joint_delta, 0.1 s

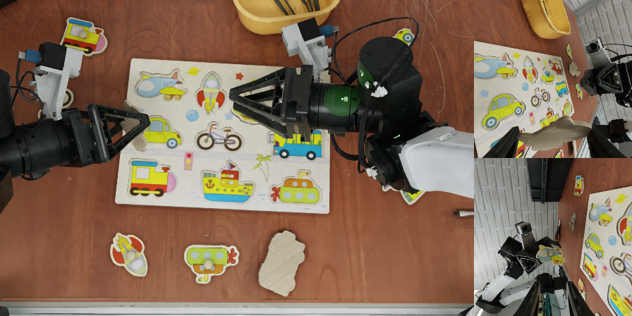R joints 26 102 37 49 -55 75, 298 -7 126, 14 98 -16, 0 -16 -99, 29. L joints -9 70 25 6 47 -31, 271 136 115, 41 -80 -43, -25 -55 79, 68. Camera -2 5 850, 30 -1 -96, 0 -100 1

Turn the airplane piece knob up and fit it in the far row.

R541565543689460647501 L452661526865648357459
